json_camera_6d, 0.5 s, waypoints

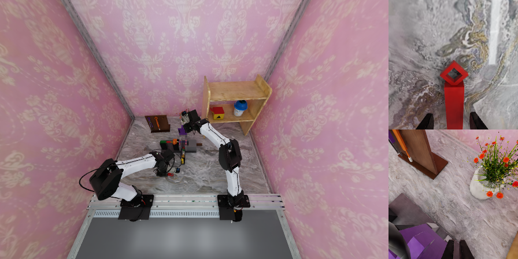R -61 -25 919, -44 2 90, 77 -50 39, 7. L -207 311 856, 1 61 80, -9 79 -60, 40. Camera 898, 0 -62 -79
{"right": {"position": [-0.061, -0.025, 0.919], "rotation": [-0.457, -0.865, -0.207, 0.773, -0.501, 0.389], "gripper": 0.007}, "left": {"position": [-0.207, 0.311, 0.856], "rotation": [0.996, 0.068, -0.065, -0.094, 0.793, -0.602], "gripper": 0.040}}

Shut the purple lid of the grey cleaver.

{"right": {"position": [-0.065, 0.051, 0.895], "rotation": [-0.499, -0.859, -0.111, 0.767, -0.498, 0.404], "gripper": 0.007}, "left": {"position": [-0.210, 0.322, 0.866], "rotation": [0.996, 0.075, -0.056, -0.094, 0.784, -0.613], "gripper": 0.039}}
